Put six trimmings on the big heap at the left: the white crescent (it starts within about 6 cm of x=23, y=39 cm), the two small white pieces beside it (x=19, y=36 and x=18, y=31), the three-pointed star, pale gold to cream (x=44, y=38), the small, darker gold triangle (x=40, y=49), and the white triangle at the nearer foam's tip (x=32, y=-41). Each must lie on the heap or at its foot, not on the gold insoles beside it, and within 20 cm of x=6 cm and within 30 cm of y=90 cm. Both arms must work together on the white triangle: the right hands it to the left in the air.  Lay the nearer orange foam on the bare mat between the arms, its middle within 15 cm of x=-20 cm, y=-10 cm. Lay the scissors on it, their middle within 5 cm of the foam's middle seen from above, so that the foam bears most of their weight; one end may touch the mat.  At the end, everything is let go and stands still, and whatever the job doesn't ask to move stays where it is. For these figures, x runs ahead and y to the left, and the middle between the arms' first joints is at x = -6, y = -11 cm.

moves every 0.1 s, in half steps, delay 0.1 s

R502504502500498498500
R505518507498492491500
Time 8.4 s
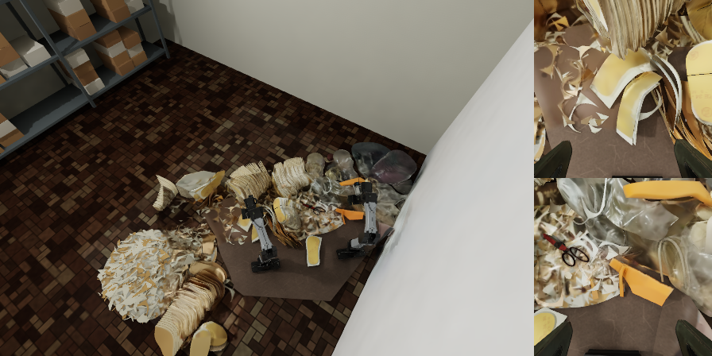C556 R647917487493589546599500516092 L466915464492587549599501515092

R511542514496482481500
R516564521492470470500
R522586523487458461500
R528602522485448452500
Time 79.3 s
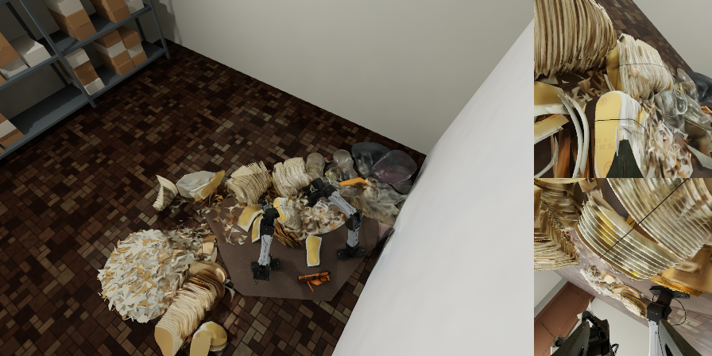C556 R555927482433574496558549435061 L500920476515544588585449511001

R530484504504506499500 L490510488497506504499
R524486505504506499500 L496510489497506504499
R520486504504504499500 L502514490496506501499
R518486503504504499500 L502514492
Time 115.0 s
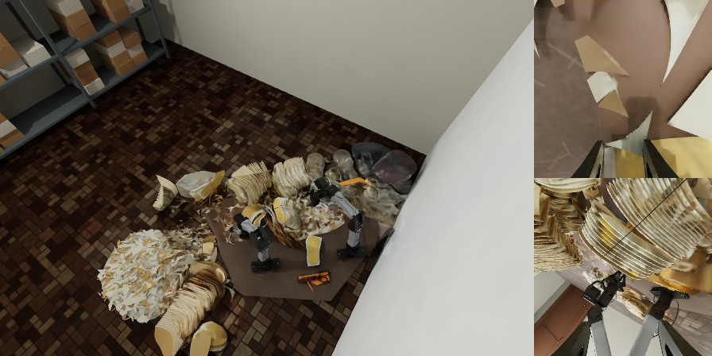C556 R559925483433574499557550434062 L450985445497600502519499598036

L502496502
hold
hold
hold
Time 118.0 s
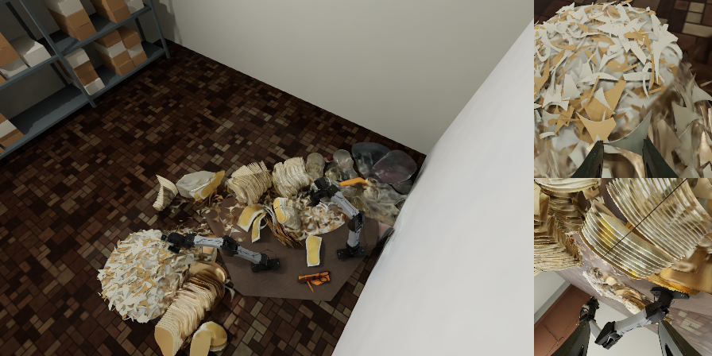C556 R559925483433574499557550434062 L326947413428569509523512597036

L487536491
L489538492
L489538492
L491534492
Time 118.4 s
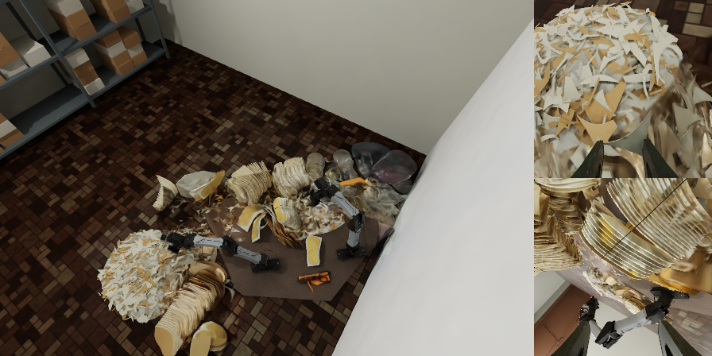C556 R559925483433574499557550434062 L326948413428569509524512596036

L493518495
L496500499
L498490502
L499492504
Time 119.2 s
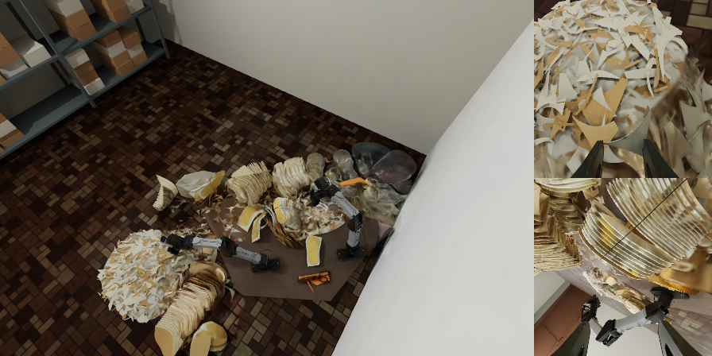C556 R559925483433574499557550434062 L324952412429570509525513596036

hold
hold
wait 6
L502496500
L500494500
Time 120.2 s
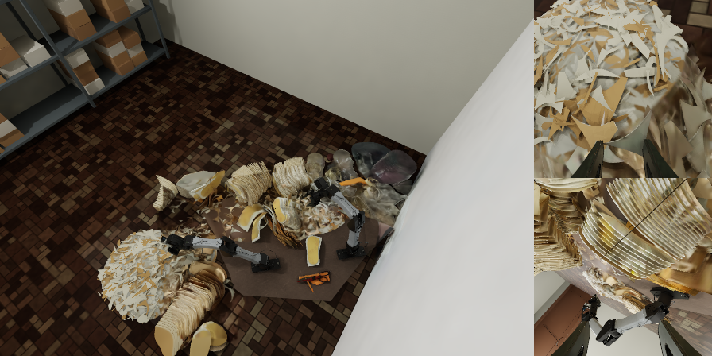C556 R559925483433574499557550434062 L325952412430571509525512596036

L500492500
L500492500
L494506499
L486520497
L482530497
L480546496
L482552497
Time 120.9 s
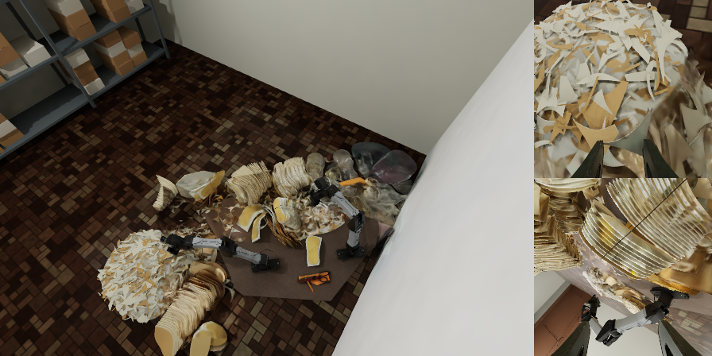C556 R559925483433574499557550434062 L323951413428569510525513596036

L483560495
L487564495499500494516
L486558497499500494516
L493550497499500494510
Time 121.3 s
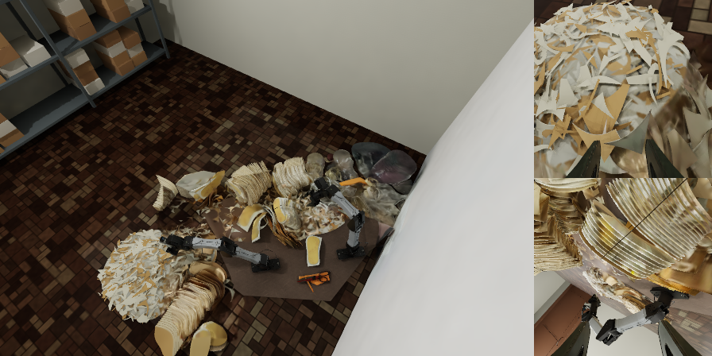C556 R559925483433574499557550434062 L322952412427568510525513596046

L496546497498500491500
L502534498498500491500
L508522500498500491500
L514506501499500494500
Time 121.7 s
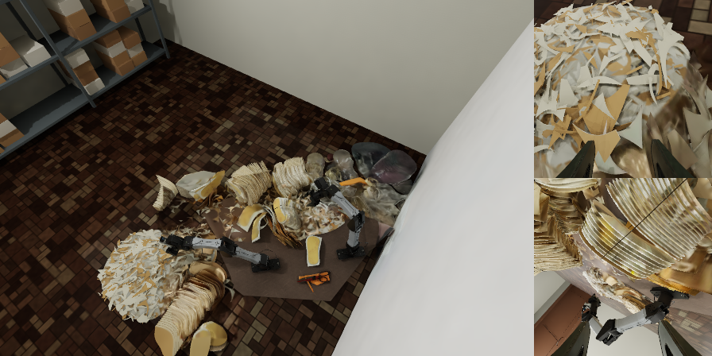C556 R559925483433574499557550434062 L322952412428568509525513596051

L516490501
L514488503
L508488502
L506496503
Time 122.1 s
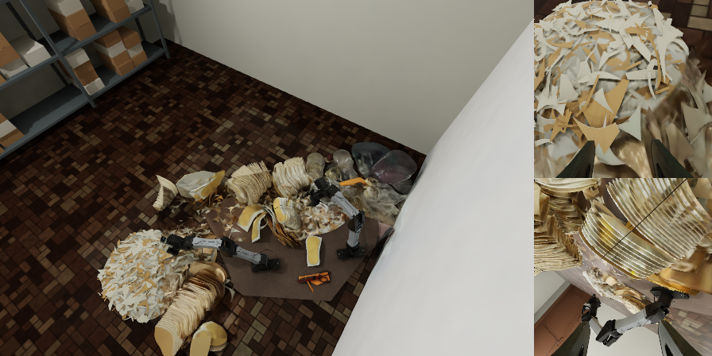C556 R559925483433574499557550434062 L324951412428569509525513596051

L504504503
L504506501
L504506501
L502504502
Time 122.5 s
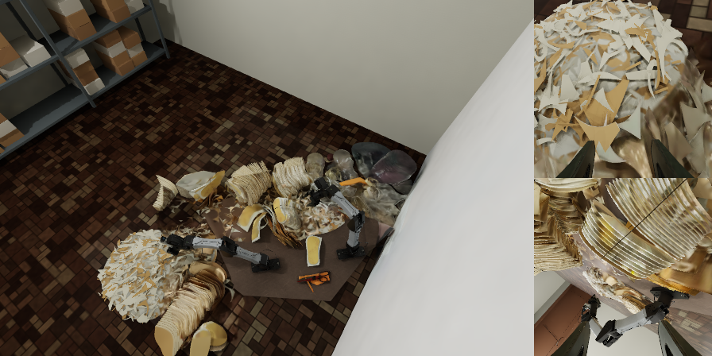C556 R559925483433574499557550434062 L324951412429569509525513596051

L502504502
hold
hold
hold
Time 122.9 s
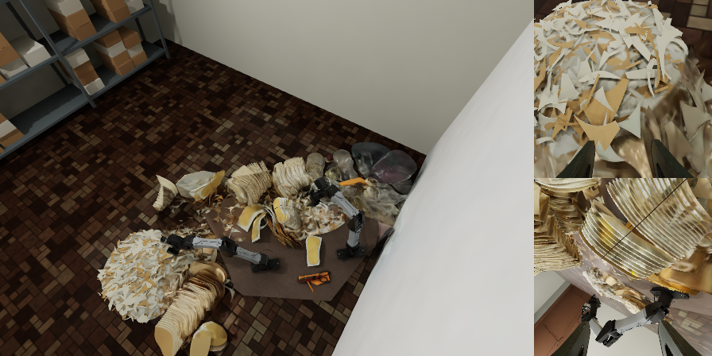C556 R559925483433574499557550434062 L325951412429570509525513596051

L504506519496506497500
L519522571489524492500
L541540647480548488500
L571558730471578484500
L611576789463604483500
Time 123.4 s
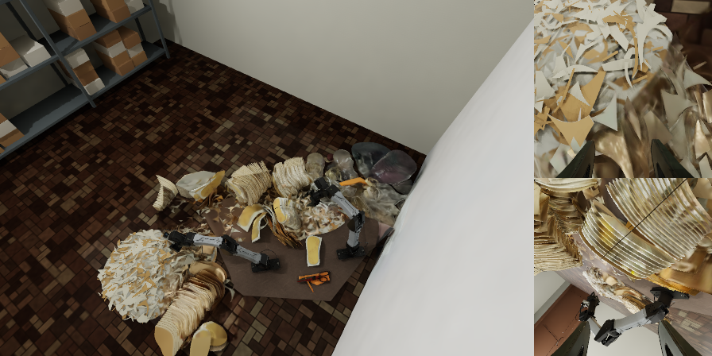C556 R559925483433574499557550434062 L328954419434574512533514593051

L580564707473580491500
L605582702470588488500
L646598704462600484500
L610588648470578488500
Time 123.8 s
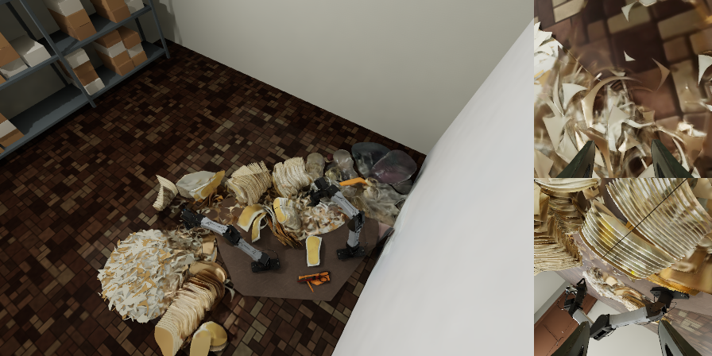C556 R559925483433574499557550434062 L350961465453584528577523560051

L647588677473592491500
L672578672474598489500
L688580655472600488500
L673578636477592491500
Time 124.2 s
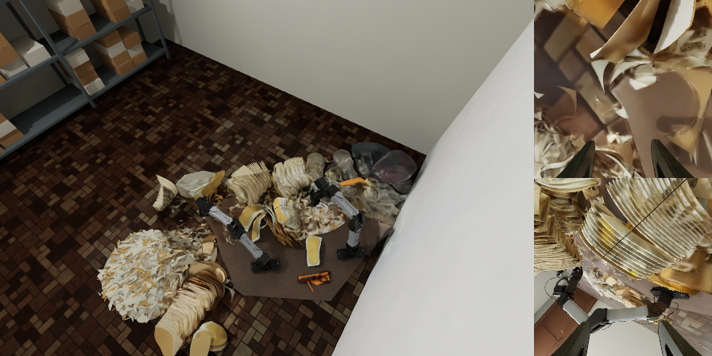C556 R559925483433574499557550434062 L378971493475592531597522513051

L621562591485568493500
L557544542493540497500
L504536511496516497500
L490532500498506498500
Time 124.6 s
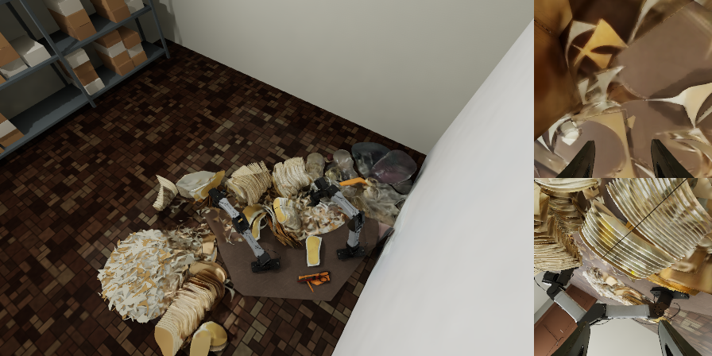C556 R559925483433574499557550434062 L400976509488595530596519478051

L491532502
L495534503
L495534503
L495530503
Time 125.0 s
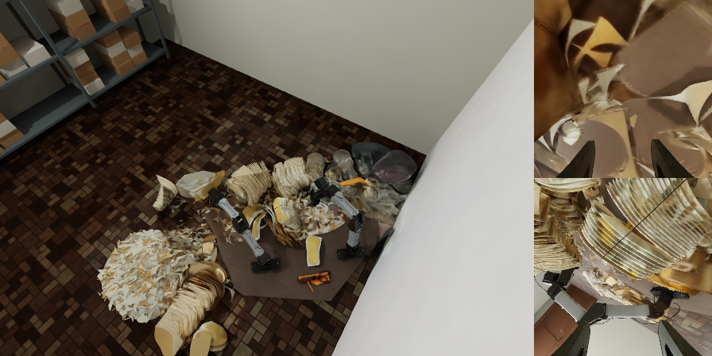C556 R559925483433574499557550434062 L400977508488595530595519476051

L497518504
L497502506
L499494506
L499494504
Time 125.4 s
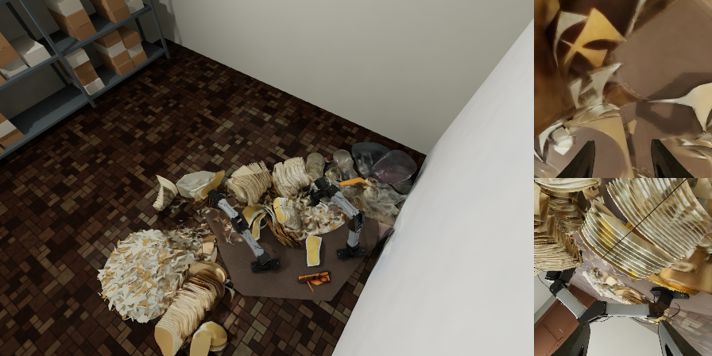C556 R559925483433574499557550434062 L399981508490595529595517475051

hold
hold
hold
L499514496496500501485
L497526493491500502485
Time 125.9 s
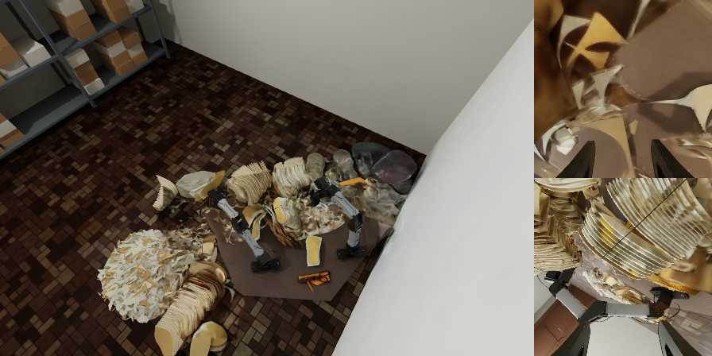C556 R559925483433574499557550434062 L399980509490595530595518475048

L496538489487498502492
L496544487485498503500
L496532487487498504500
L498524489491498504500
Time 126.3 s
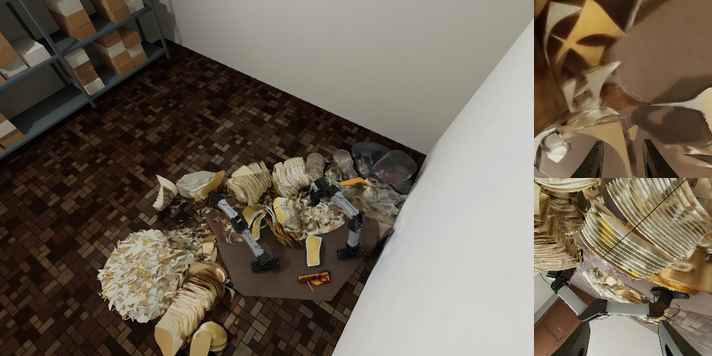C556 R559925483433574499557550434062 L399985508490596527595517475037

L498522491495498505500
L502524490493498503500
L509520483490498500500
L504506489494500501500
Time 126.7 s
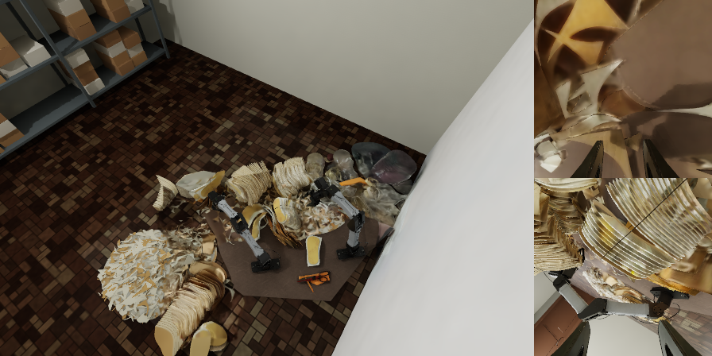C556 R559925483433574499557550434062 L398989508489596526595518476037

L505506487494500501500
L506508489494500501500
L508508489494500501500
L506506489494500501500
L507506487494500501500
L506506489494500501500
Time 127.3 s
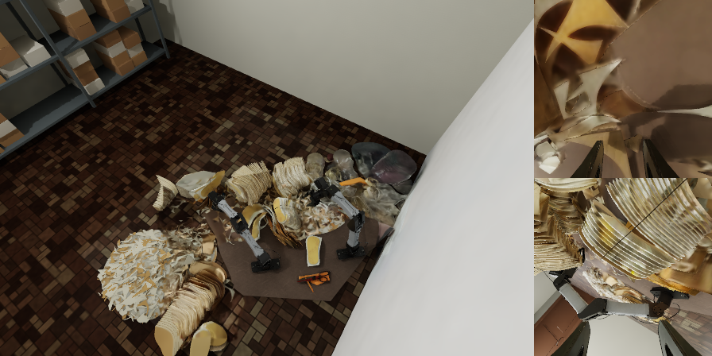C556 R559925483433574499557550434062 L398990508489596526595518475037

L503506493
L501504494
L501508494496498501500
L501508494
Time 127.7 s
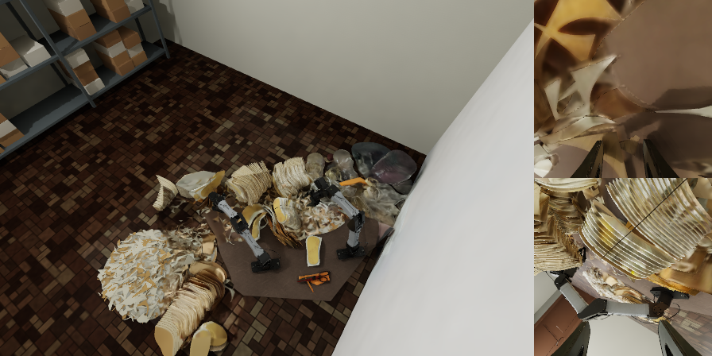C556 R559925483433574499557550434062 L398991507489596525595517475037

L501508494
L501508494
L499508494
L501508494
L501508494
L501508494
L501508494
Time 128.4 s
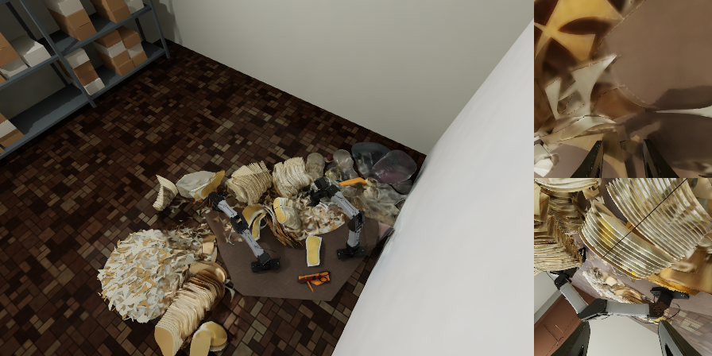C556 R559925483433574499557550434062 L398991507488596524595518475037

L501508494
L501508494
L501508494
L503508496
L503506496
L503506496
L500506498
L502506498
L502506498
L502506498
L500506498500500498481
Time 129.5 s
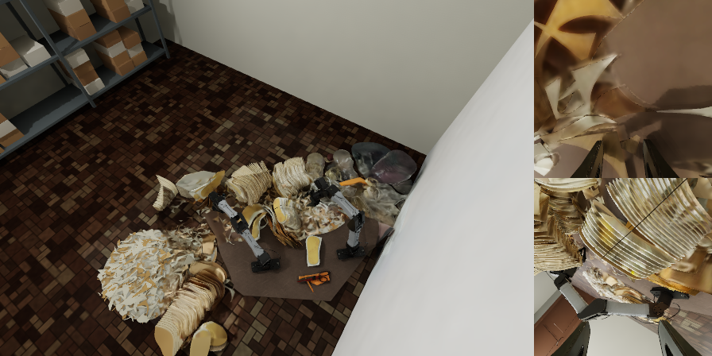C556 R559925483433574499557550434062 L398991507488596524595518475037

L502506498498500498481
L502504498498500498490
L502504500500500498493
L504504501500500498493
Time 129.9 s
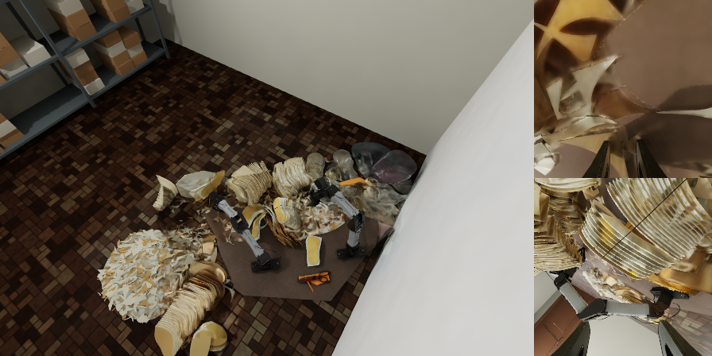C556 R559925483433574499557550434062 L398991508487596524595519475025

L504504501500502498493
L511500498
L517496495
L516492493
L512486492500502500490
L507470497
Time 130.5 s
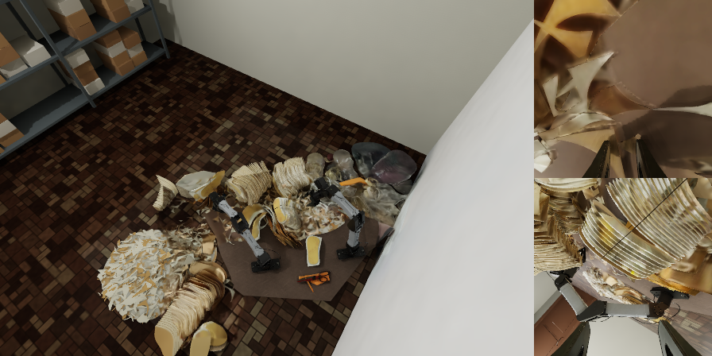C556 R559925483433574499557550434062 L399991506487596524595518476025

L504458499502502500504
L501442504
L496426511507502503490
L485428524513502509490
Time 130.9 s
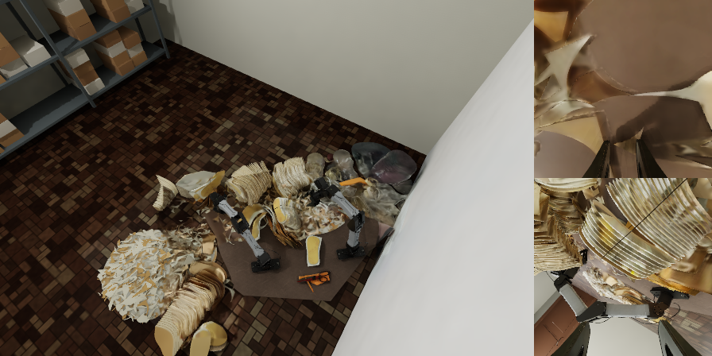C556 R559925483433574499557550434062 L402990503491598518596513475025

L482440529516502511504
L485456524513502509500
L490460520511502506490
L488460520511502506490
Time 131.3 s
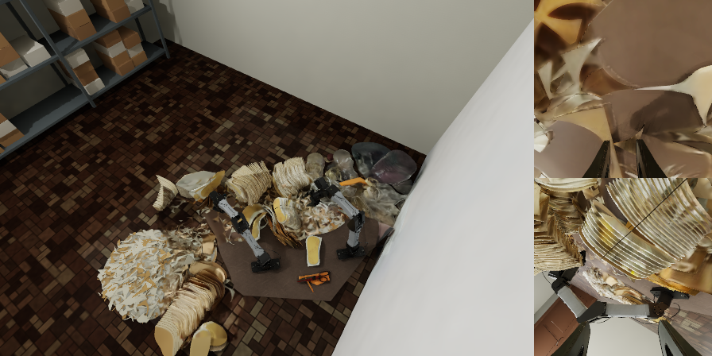C556 R559925483433574499557550434062 L401987503490598519596514475025

L487460524513502509504
L490468518511502506500
L495478513507502503490
L498480512507502503490
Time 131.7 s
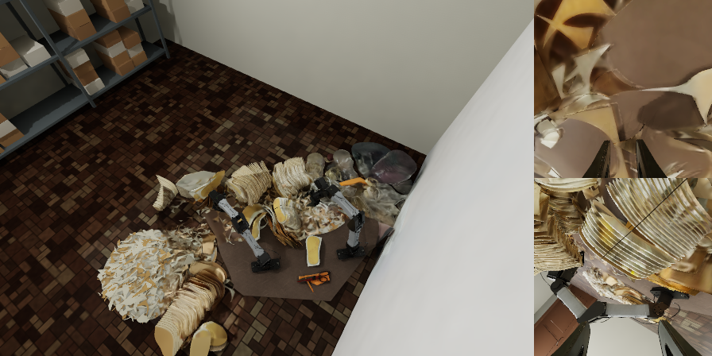C556 R559925483433574499557550434062 L400984504489597521596516475025

L498480512506502503504
L501484506
L501486504
L506494501
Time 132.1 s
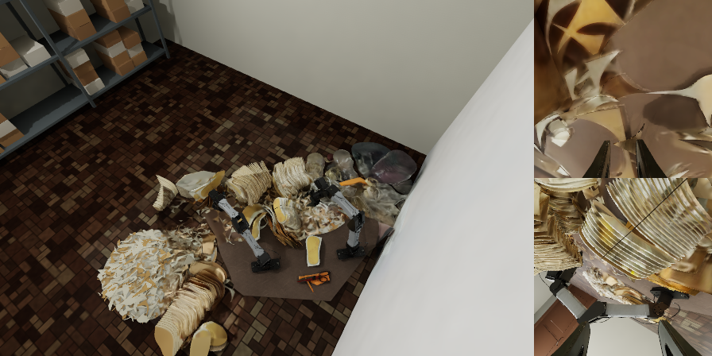C556 R559925483433574499557550434062 L399983506487596523595519476024

L506496499
L504496501
L504496499
L502496500
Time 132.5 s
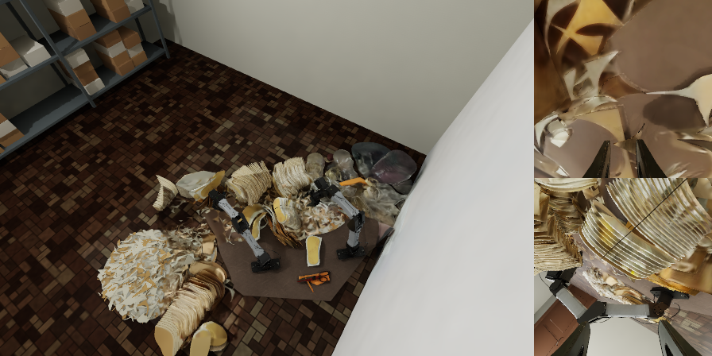C556 R559925483433574499557550434062 L400983506488597523595518476024

L500494500
L500496500
L500496500
L500496500
L500496500
hold
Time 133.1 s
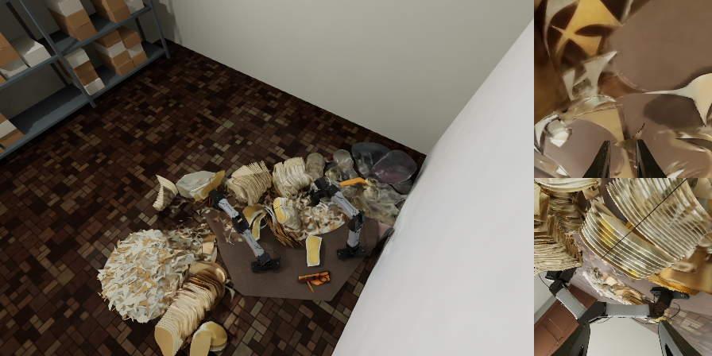C556 R559925483433574499557550434062 L400982506488596523595518475024

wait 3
L485500491502492500500
L441488466508474502500
L380472424516446503500
L316456366523414507500
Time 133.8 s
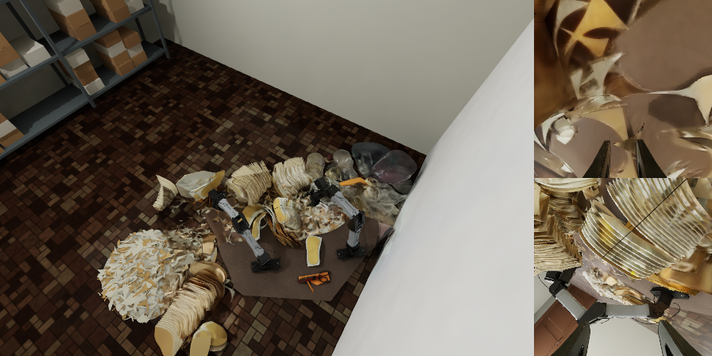C556 R559925483433574499557550434062 L397980505486596525596520479024

L269440306533386508500
L336454350523412507500
L347450325527406505500
L346448295533396508500
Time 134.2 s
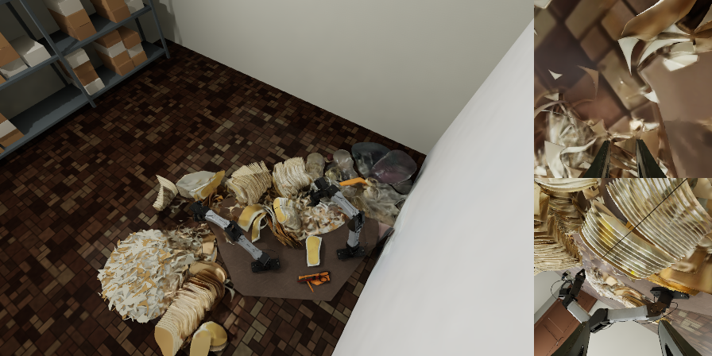C556 R559925483433574499557550434062 L362970478466590528592525530024

L333434241540380514500
L381452285529406508500
L404452282531410510500
L426452304530418512500
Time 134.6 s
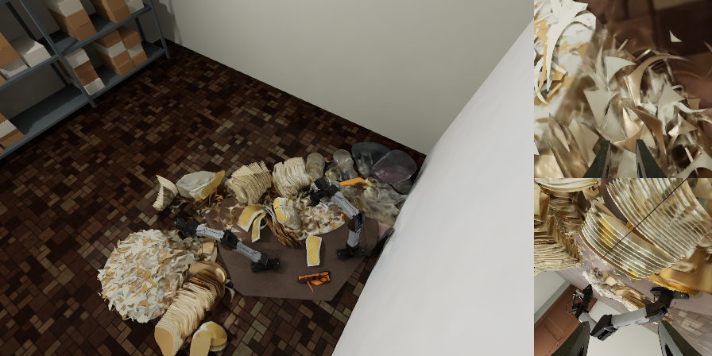C556 R559925483433574499557550434062 L337959440446582520561522576024

L441454313530424512500
L458466341523438509500
L474478403515460507500
L487484461507478505500
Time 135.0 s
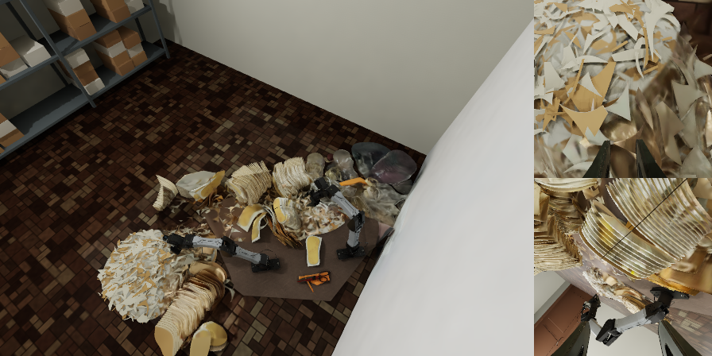C556 R559925483433574499557550434062 L329954414437577511533514593024

L493486497503490505500
L494490499501492504500
L493490493501492504500
L494490491499492504500
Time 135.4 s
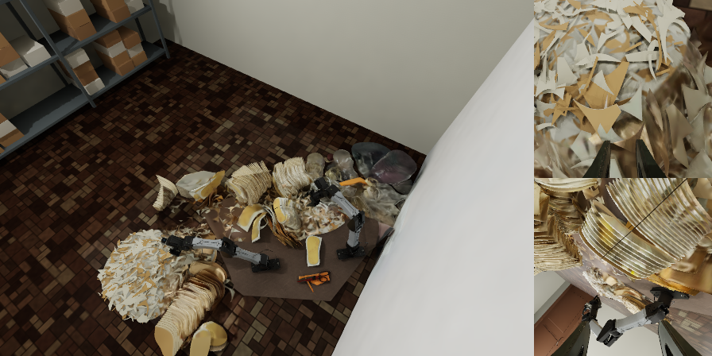C556 R559925483433574499557550434062 L328953410436576509527512596024

L496494491500494502500
L495496493
L497496495
L497496495
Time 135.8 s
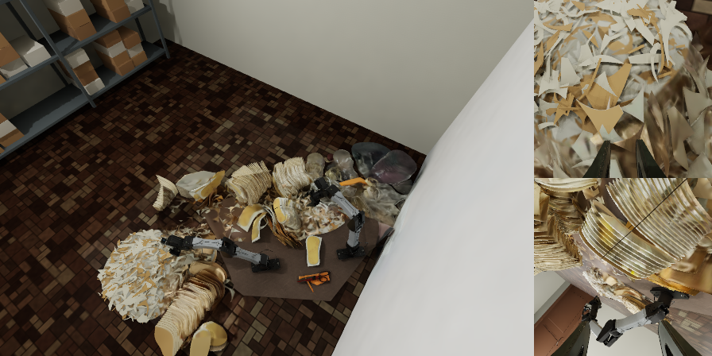C556 R559925483433574499557550434062 L328952410435576508525511596024

L496496497
L498496498
L498498500
L498500498
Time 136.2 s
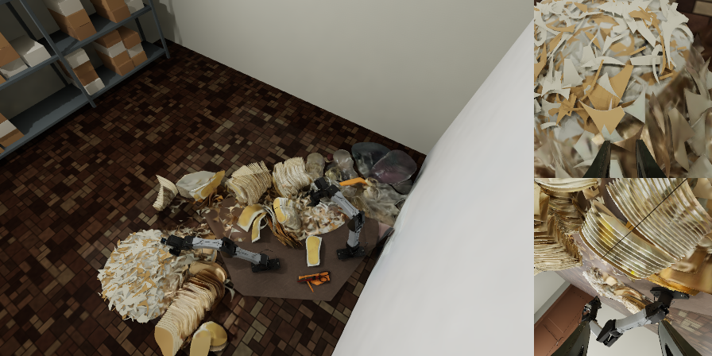C556 R559925483433574499557550434062 L328952409434575507524512596024

hold
L492514498
L486532499
L484544499
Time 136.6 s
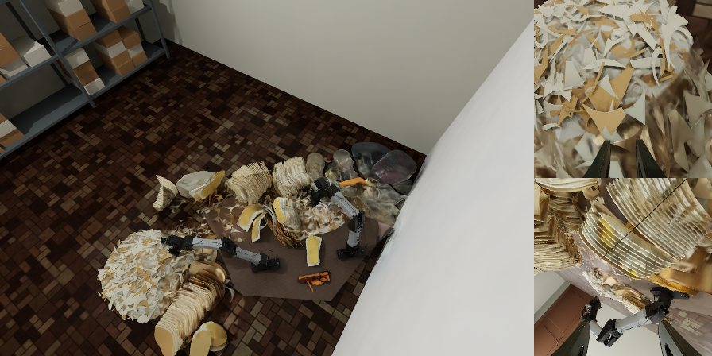C556 R559925483433574499557550434062 L327951409433574507524512596024

L482560499
L486570497500502492500
L488578500498502489500
L494574499498502487516
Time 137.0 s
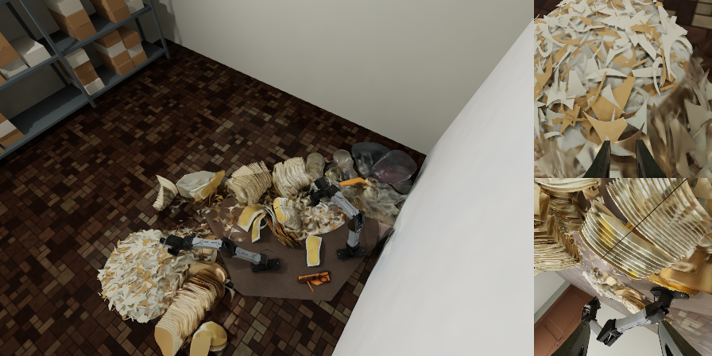C556 R559925483433574499557550434062 L325950410431572508523512596024

L496566499498502489516
L498554500500502490510
L502550500500502490500
L510538500500502490500
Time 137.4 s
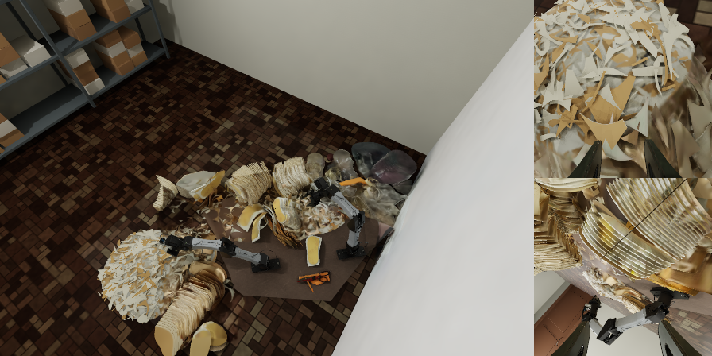C556 R559925483433574499557550434062 L324952410431572508523512596039

L516526501498502489500
L522514502498502489500
L528500501498502489500
L524496501500500492500
L516496499
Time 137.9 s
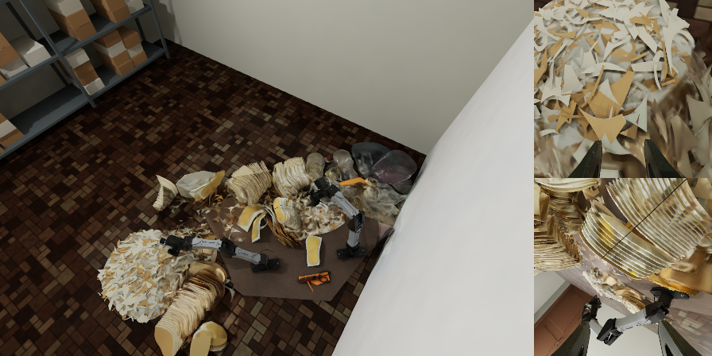C556 R559925483433574499557550434062 L326951410432573508524512596039

L513506498
L511516498499500494500
L510518500499500494500
L510518500499500494500
L511518498499500494500
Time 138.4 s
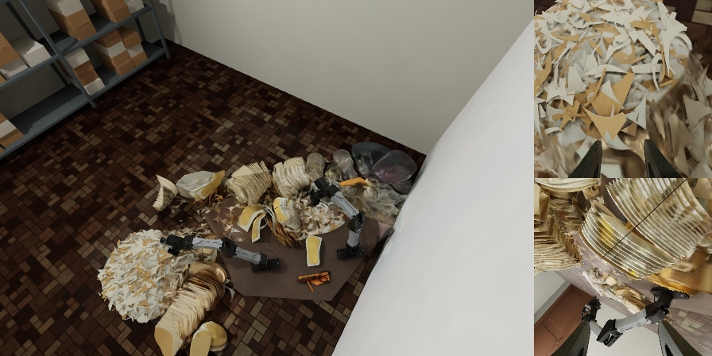C556 R559925483433574499557550434062 L326950409432573508524512596039

L509514498
L506508499
L502504500
hold
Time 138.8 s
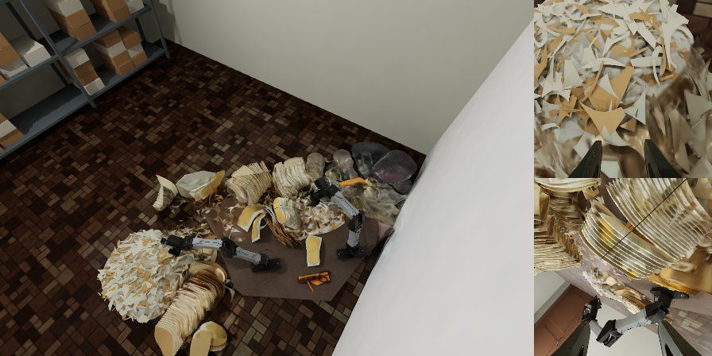C556 R559925483433574499557550434062 L327952409434575507524512596039

hold
L504504513500500498500
L511512549503502494500
L525526601509502487500
L544540663513502484500
L563554712516500479500
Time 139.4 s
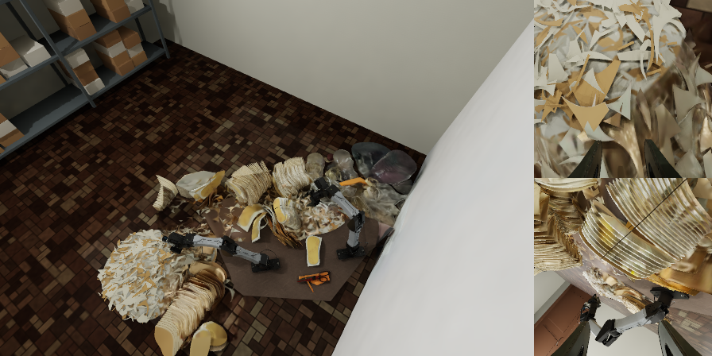C556 R559925483433574499557550434062 L331953418437577509525509596039

L590570738516496472500
L617586745514492470500
L634596740510486471500
L661608727504484468500
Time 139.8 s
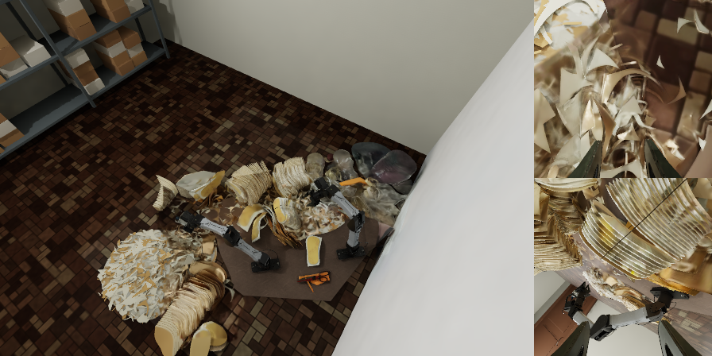C556 R559925483433574499557550434062 L349958459448583517531499595039

L610598638501482474500
L612590624498480479500
L630580617495480483500
L658580629493480484500
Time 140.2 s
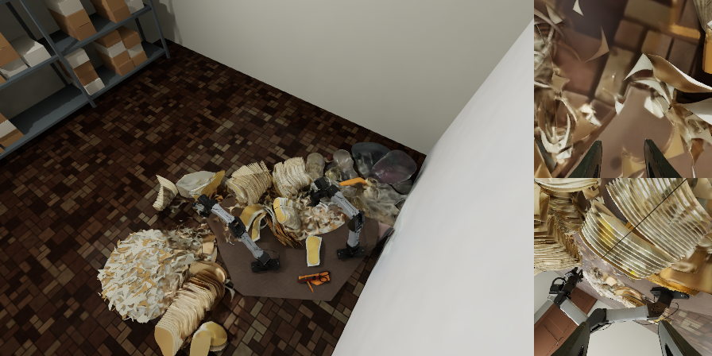C556 R559925483433574499557550434062 L374969487460590516528495596039

L678580635492486486500
L658576608494486491500
L611564567495484495500
L559552530494482497500
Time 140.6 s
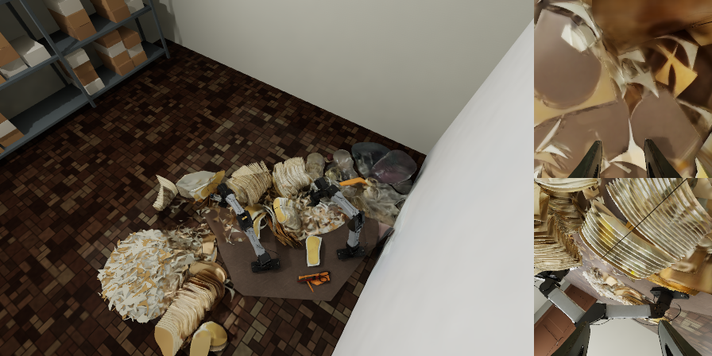C556 R559925483433574499557550434062 L405976509466593514528496596039

L518550501490484498500
L499548496492488498500
L492544498494494501500
L494538501496496501500
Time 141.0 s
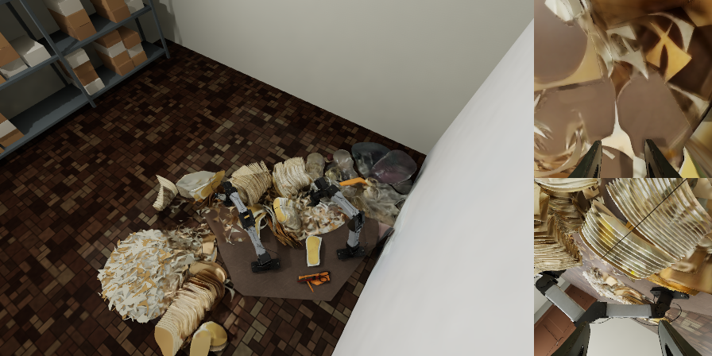C556 R559925483433574499557550434062 L410977511466593511522497598039

L494538501
L494540499494498499500
L496540497492500498500
L498530500
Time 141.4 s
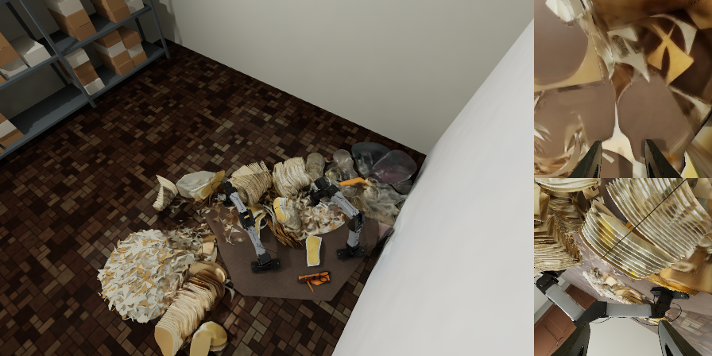C556 R559925483433574499557550434062 L410978511465593510521497598039

L497506504
L495486507
L497484506
L500494500
